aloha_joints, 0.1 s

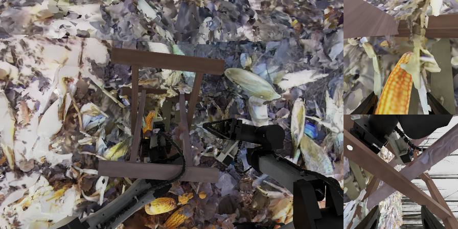R joints 6 123 47 74 -73 -91, 382 -185 124, 18 98 -1, 2 0 100, 57. L joints -60 144 111 -40 -49 -54, 369 -3 23, 75 21 -62, 11 -97 -20, 66. Camera 356 -3 823, 9 -9 -99, 0 -100 9
[-1.053, 2.515, 1.935, -0.704, -0.860, -0.938, 0.71, 0.111, 2.138, 0.813, 1.289, -1.273, -1.587, 0.61]

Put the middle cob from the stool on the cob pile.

[-1.055, 2.505, 1.914, -0.702, -0.832, -0.940, 0.72, 0.111, 2.138, 0.813, 1.289, -1.273, -1.587, 0.61]
